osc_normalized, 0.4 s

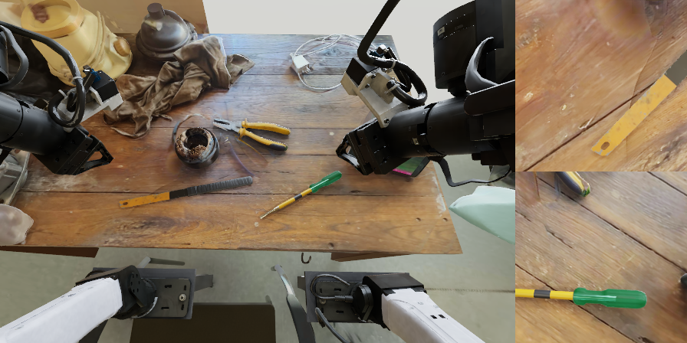R 246 -168 219, 38 26 -89, 54 -84 -2, 57. L 240 271 194, 23 -8 -97, -60 -80 -7, 44. Camera 54 -14 559, 38 1 -92, 2 -100 -1

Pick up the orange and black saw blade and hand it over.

[-0.065, 0.226, -0.144, 0.003, -0.015, 0.309, -0.22, -0.063, 0.006, -0.206, 0.071, 0.106, -0.297, 0.05]
